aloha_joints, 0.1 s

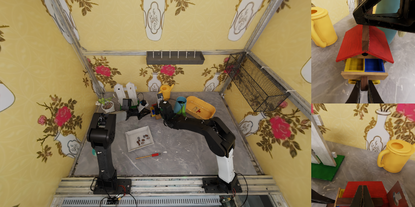R joints 42 120 80 20 21 8, 486 44 154, 89 31 -32, 33 -94 -1, 0. L joints -6 120 71 4 56 40, 460 115 84, 31 -87 -40, -94 -33 0, 10. Camera -59 61 802, 64 0 -77, -1 -100 -1
[-0.109, 2.094, 1.242, 0.069, 0.974, 0.690, 0.11, 0.727, 2.098, 1.396, 0.351, 0.368, 0.138, 0.00]

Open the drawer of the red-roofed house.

[-0.066, 2.059, 1.215, -0.008, 0.971, 0.751, 0.00, 0.727, 2.112, 1.383, 0.280, 0.363, 0.135, 0.00]
